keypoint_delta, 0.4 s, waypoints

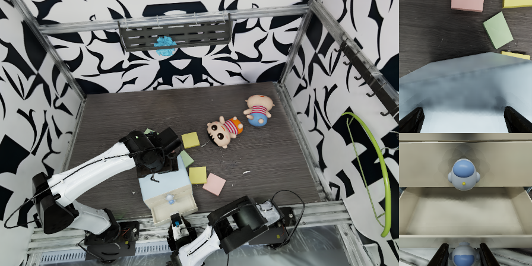R -103 877 175, -32 46 83, 94 1 35, 32. L -160 733 330, -1 98 21, 98 -3 18, 88. Camera 909, -2 83 55, 100 2 0

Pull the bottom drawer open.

R514477459527548474498548463 L500511501497504491497500491
